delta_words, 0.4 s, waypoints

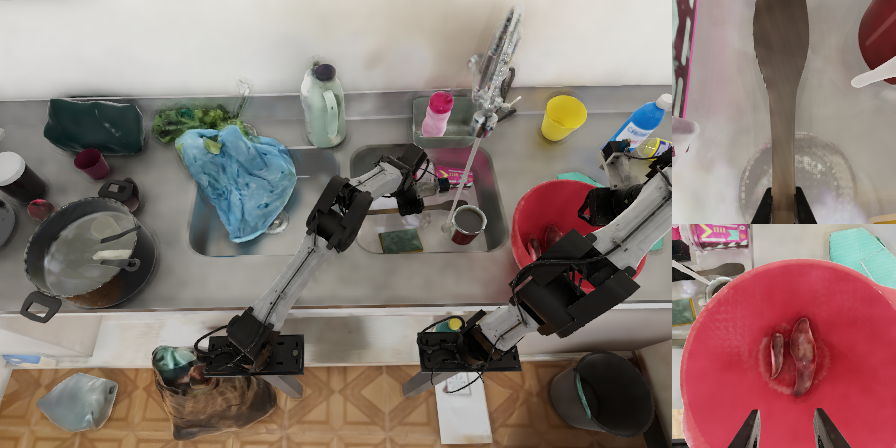R 483 674 374, -1 93 36, 100 1 -1, 37. L 223 1014 581, 46 89 3, 10 -1 -100, 14. Camera 1037, -1 89 47, 100 2 0

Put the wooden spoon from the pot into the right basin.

R right 0 tipaway 0 close 1 L left 1 down 8 cw 1 tipright 1 close 14
